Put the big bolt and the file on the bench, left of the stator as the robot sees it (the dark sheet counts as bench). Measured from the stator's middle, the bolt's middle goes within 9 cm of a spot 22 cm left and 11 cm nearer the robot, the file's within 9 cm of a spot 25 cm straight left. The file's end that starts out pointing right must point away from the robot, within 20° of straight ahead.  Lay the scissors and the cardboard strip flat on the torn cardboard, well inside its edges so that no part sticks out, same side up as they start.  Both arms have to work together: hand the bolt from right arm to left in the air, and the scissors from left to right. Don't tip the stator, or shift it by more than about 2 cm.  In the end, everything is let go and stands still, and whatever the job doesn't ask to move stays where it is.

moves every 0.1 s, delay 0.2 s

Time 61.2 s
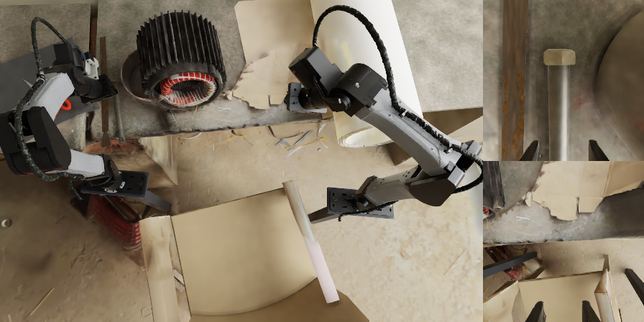C574 R532676342474589537596526505030 L389722371512593534595480523038

R526527516502500469495 L464484493500489506500
R527527516502499468493 L463487495500488507500
R527524515503499469495 L462489495500488507500
R526522514503499469493 L461487496501487507511
R526522514503499468500 L460486497502486507511
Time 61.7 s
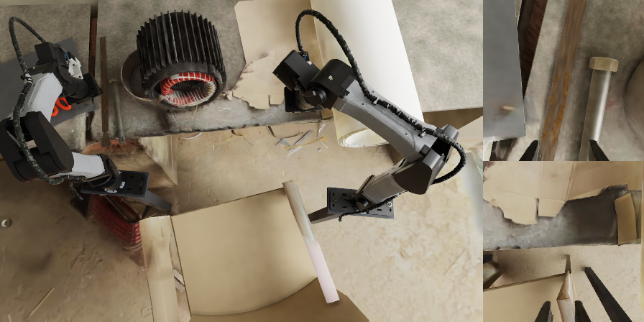C574 R539687347502593537600495507019 L377718369501594535592485536038

R527524514503499467494 L459486498503486507515
R528524514503498467500 L458485499504485508510
R529523513503498467500 L456486500504485508515
R530523512502498465500 L455488500504484508510
R531523512501498465491 L454489501504484508514
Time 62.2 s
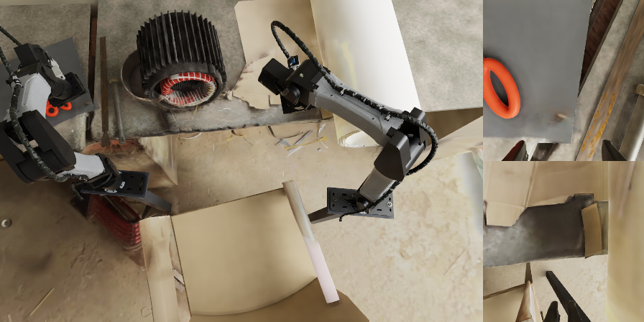C574 R545698353531587538593464508009 L363715367487593536585492552061

R532523513501498464491 L453492501504483508509
R533521512501497466500 L454494501503483508514
R532517511501497469500 L457494501503485507510
R528510509501498474500 L464493502503488506505
R524506508501498478500 L468494502503489505508
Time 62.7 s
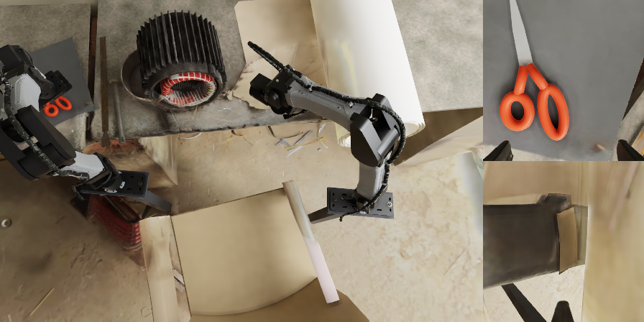C574 R553710357557572539575435511000 L347713366471589536574497567083

R520505506501498481500 L473495502503491505508
R519506503500498483500 L475497501502492504500
R517506503500498485500 L477497501502493503500
R514504503500499487500 L481498501501494502500
R512503503500499489500 L484499502501495502500
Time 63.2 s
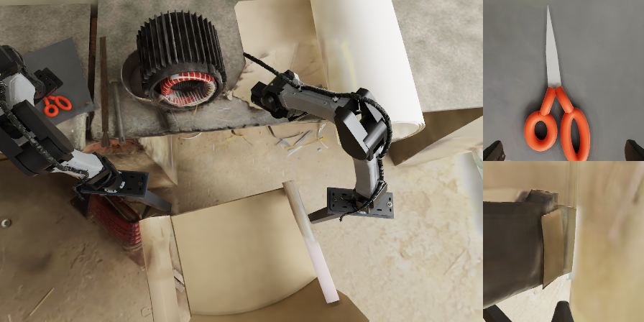C574 R558715360568562540563423512000 L339712366462586535567499574093

R511504502500499489500 L486501502501495502500
R512505501500499490500 L486503502501496502500
R512506500499499490500 L486506500501496501500
R511503500499499491500 L489506499500496500500
R509500500500499491500 L492506498500497500500
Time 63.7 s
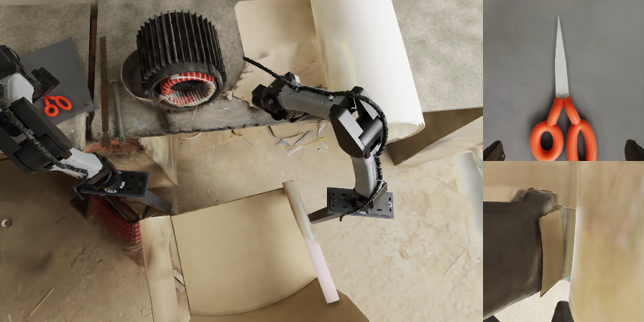C574 R560718360571558540559420512000 L335712367459584535564500577093

R508498500500499492500 L495506498
R508498499499499492500 L496506498
R508498499499499492500 L496507497498498498500
R509498499499499491500 L496507497498498498500
R509498499499499491500 L497507497498498498500
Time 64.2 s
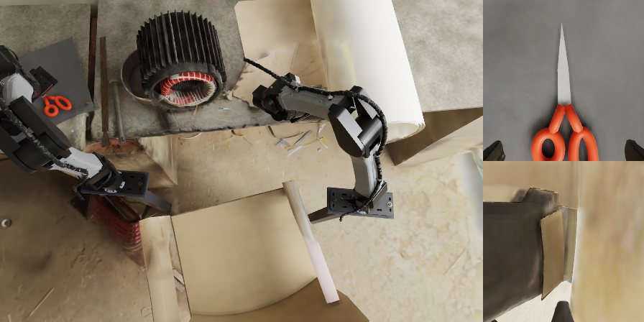C574 R561719361571558540559420511000 L334712368457583535563499578093

R509498499499499491500 L497506497498498498500
R509498498499499491500 L497506497498498498500
R509498498498499492500 L497506497
R508498498498499493500 L496506497
R507497498498499493500 L497506497
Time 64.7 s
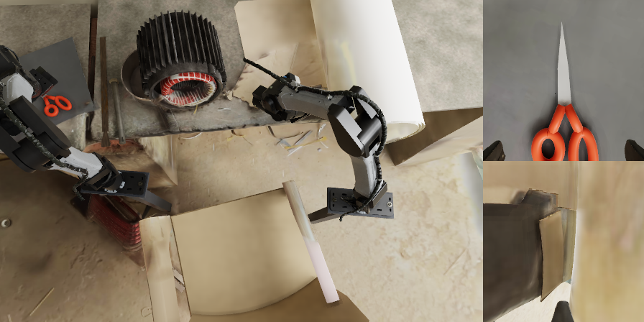C574 R561719361571557541558419511000 L334712368457583535563499578093

R507497498499499493500 L497504497
R507497498499499494500 L497502498
R507497497498500494500 L497502498
R506497498498500494500 L497502498
R506497498498500494500 L497502498
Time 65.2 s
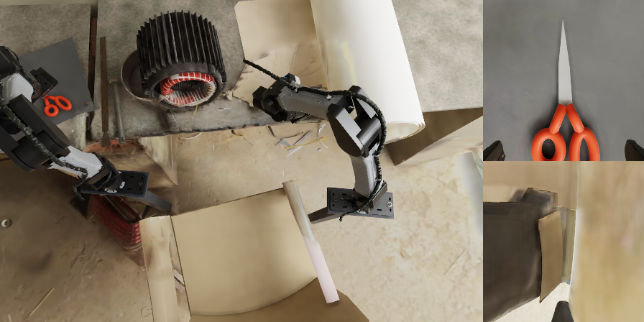C574 R561719361572556541557419511000 L333713367458584534563500578093

R506497498498500494500 L497501498
R506496498499500494500 L497501498
R506496498499500494500 L498499499
R506496498499500495500 L498498500
R506496498499500495500 L499498500
R506496498499500494500 L499498500
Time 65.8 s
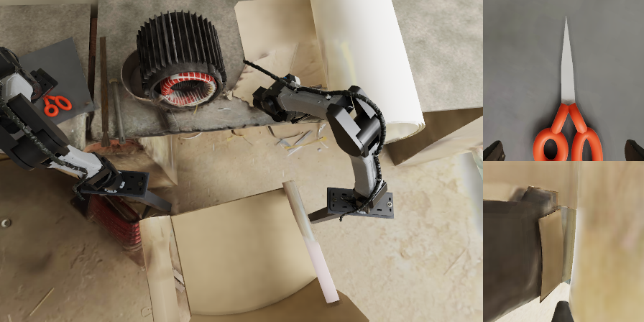C574 R561720361572556541557419512000 L333714367458585533562500579093

R506496498499500494500 L499498500
R506496498499500495500 L499498500
R508500501497501494500 L499498500
R510504503495503493500 L499498500
R515512507492507492500 L498498500
R517516509491509492500 L499499500
R521517507490512493500
R523516504490514494500
R525512500492515495500
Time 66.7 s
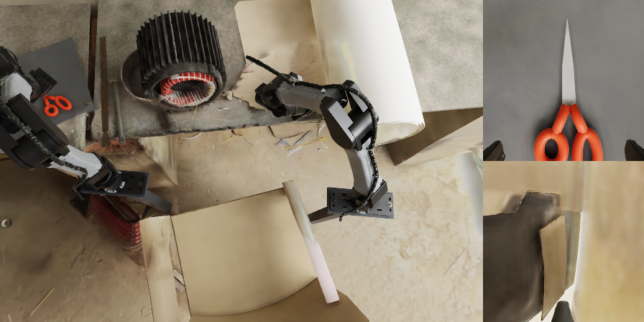C574 R565725364577555533554417512000 L333714367458585533562500579093

R526508497494515496500
R519502493496511496500
R516499493497509497500
R515499494497507497500
R512499494497506497500
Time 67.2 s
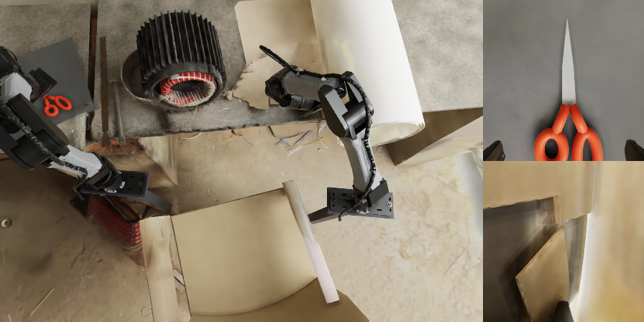C574 R574731367582555517554416508000 L333714367458585533562500579093

R514501494497505497500
R513502494497504497500
R513504493496504497500
R510503494497503497500
R507505494497502497500
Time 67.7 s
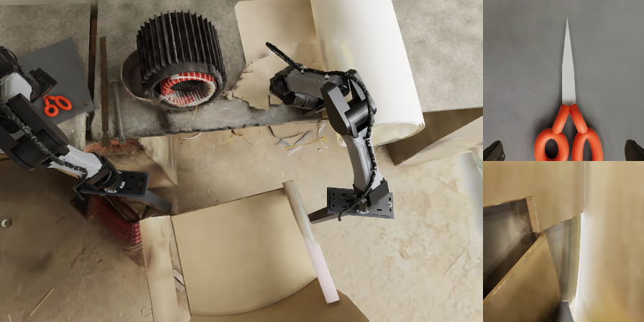C574 R577731367583555513554416505000 L333714367458585533562500579093

R505507494497501497500
R505509494497501497500
R505509494496501497500
R505506494496501497500
R504506494496501497500
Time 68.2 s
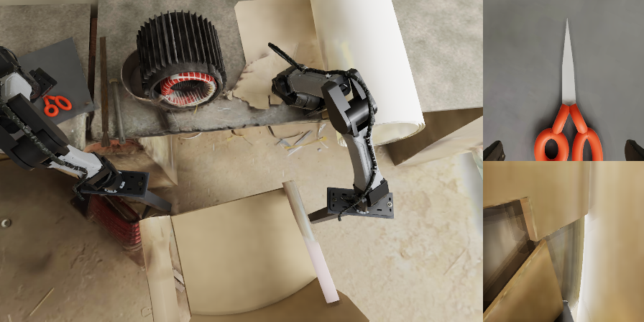C574 R579733367583555512555416504000 L333714367458585533562500579093

R504506494497501497500
R504506494497501497500
R505506494496501497500
R505506494496501497500
R504506494497501497500
R504506494496501497500
R505506494496501497500
R505506494496501497500
R504506494497501497500
R504506494497501497500
R504506494496501497500
R505506494496501497500
R504506494497501497500
R504506494497501497500
R505506494496501497500
R504506494496501497500
R504506494497501497500
R504506494497501497500
R505506494497501497500
R505506494496501497500
R504506494496501497500
R504506494496501497500
R504506494496501497500
R504506494496501497500
R504506494496501497500
R498506492496501497500
R491505491497500498500
R483505489
R478504488498500501500
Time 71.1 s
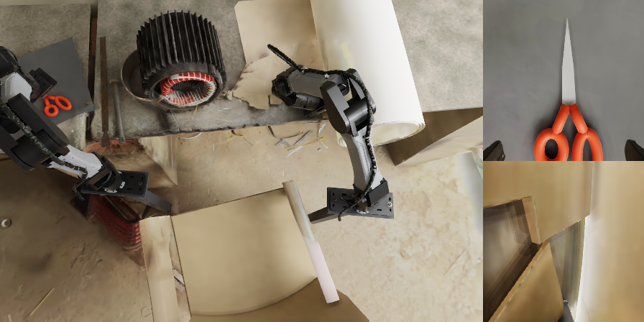C574 R579733367584552512552415506000 L333714367458585533562500579093

R473504487
R469504487500500503500
R468505487500500504500
R469505488501501505500
R475505489501501504500
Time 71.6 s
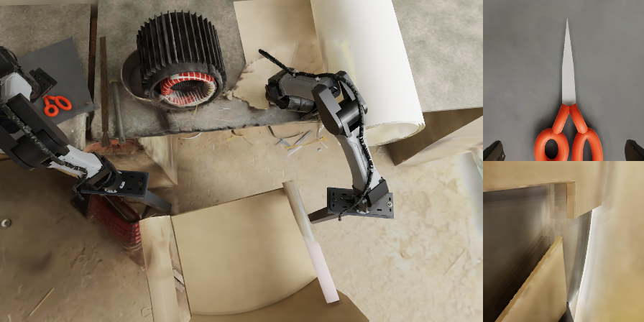C574 R575733365586549514548413509000 L333714367458585533562500579093

R476506490501501504500
R478506490501501504500
R477506490500501504500
R477506491500500504500
R478506491501500504500
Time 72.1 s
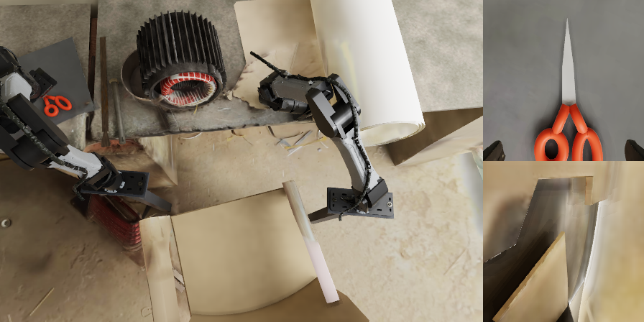C574 R569732364586550514549413510000 L333714367458585533562500579093

R478506491501500504500
R478507491501500504500
R479507491501500504500
R482507492501500504500
R484507493501500504500
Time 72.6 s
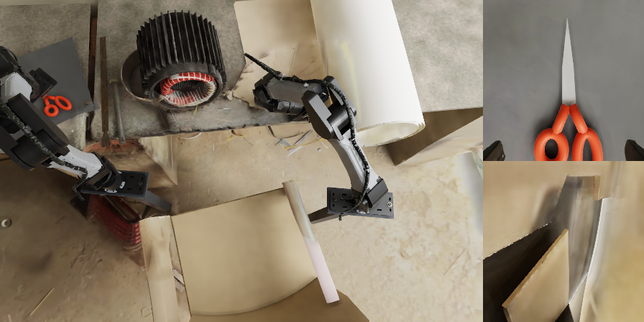C574 R566732363585550515549413510000 L333714367458585533562500579093

R486507493501501503500
R486507493500501503500
R486507493500500503500
R486507493500500503500
R487507493501500504500
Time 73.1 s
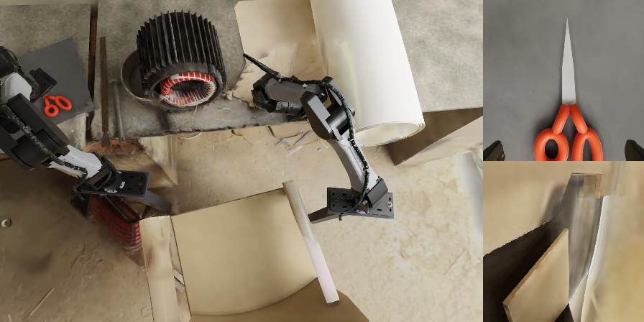C574 R565732363585550515549413510000 L333714367458585533562500579093

R487507493501500504500
R486502494501497503500
R486496494500493503500
R486488494500488504500
R485480494500484504500
R485472495500482504500
R487465501501481504500
R490467504506486507514
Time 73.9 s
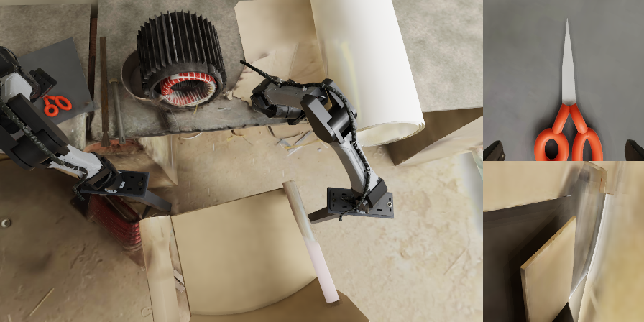C574 R563732361583551522548414516000 L333714367458585533562500579093

R490472506511491510510
R489479504516494514517
R488482502519496517509
R486482501521497519516
R484481503523498521511
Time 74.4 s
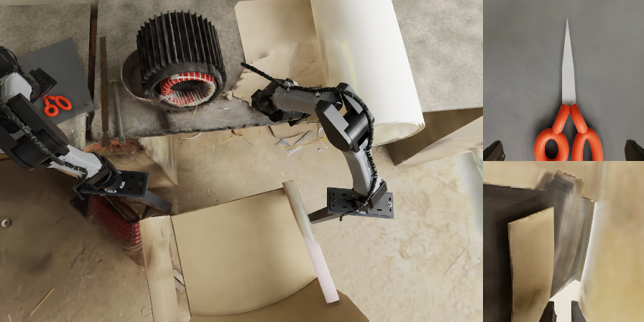C574 R562726360575557535555418516017 L333714367458585533562500579093

R483482503525499523516
R484484503525500523511
R483484503526501524516
R482484504527501525510
R482483503527501525516
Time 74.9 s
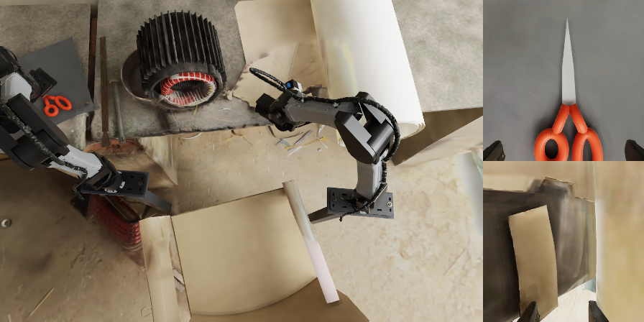C574 R560725357561563548571430501043 L333714367458585533562500579093

R482482503527501525511
R482482504527502526516
R483482503527502526511
R483481503527502527516
R482480503528502527511
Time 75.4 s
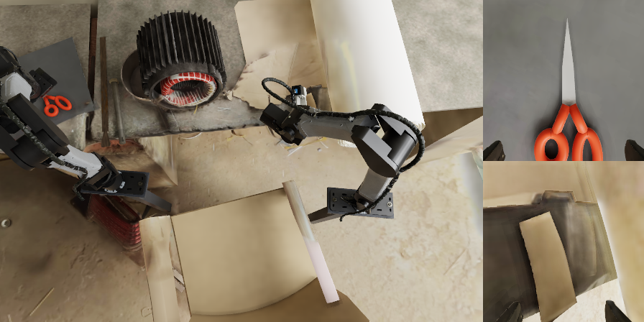C574 R557725355546562563586451486068 L333714367458585533562500579093

R481479504528503528513
R481478504528503528508
R485482504525503525505
R489485505521502522500
R491486506518502519500
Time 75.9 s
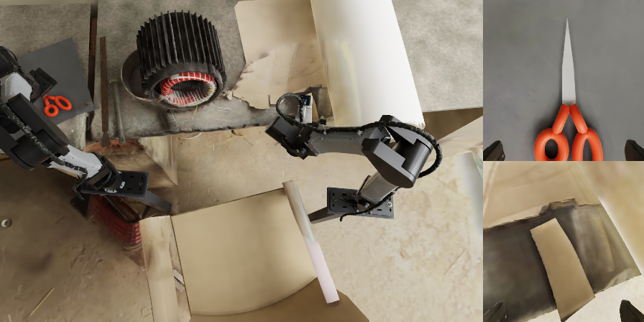C574 R555725353533555577594477476089 L333714367458585533562500579093

R491486506515502516500
R491485506513502513500
R493487506511501511500
R496490504509501508500
R496490504507501506500
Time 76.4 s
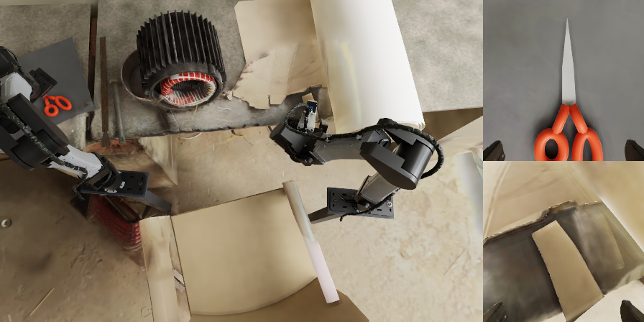C574 R555727353528549583596492473090 L333714367458585533562500579093

R495488504506501505500
R495487504506501504500
R496488504506501504500
R496488503505501503500
R497488503505501503500
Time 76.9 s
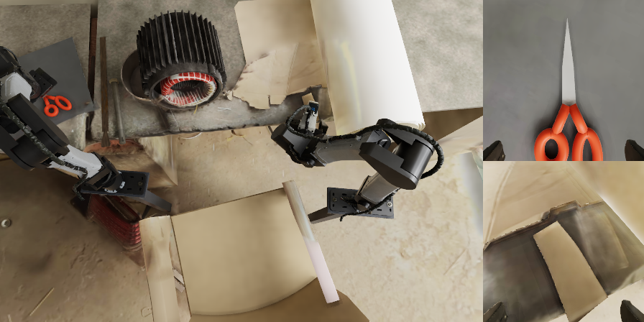C574 R555728353526548584596496473090 L333714367458585533562500579093

R497489503505501502500
R497489503505501502500
R497489503505501503500
R497489503505501503500
R497489503505501502500
R498489502505501502500
R498489502505501502500
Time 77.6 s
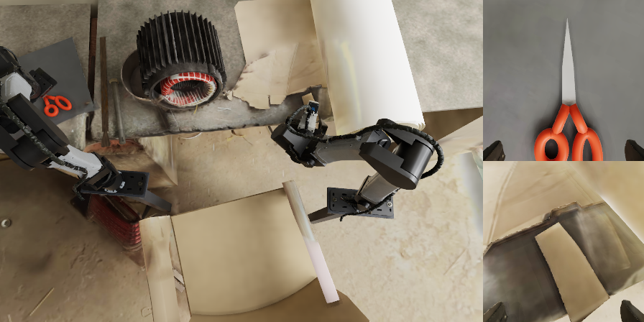C574 R555727353526548584596497472090 L333714367458585533562500579093

R498489502505501502500
R498489502505501502500
R498489502504501502500
R497490502504500502500
R497492502503500502500
R497492501503500503500
R497493501502500502500
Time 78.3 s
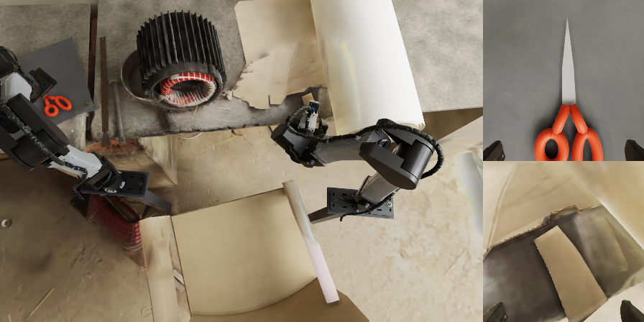C574 R555727354526546585596497472090 L333714367458585533562500579093

R497493501
R497493501
R497493501
R497493501
R497493501
R500497505501497502494 L497510502
R504502509500494502494 L495519503
R507510511499492501490 L493529505
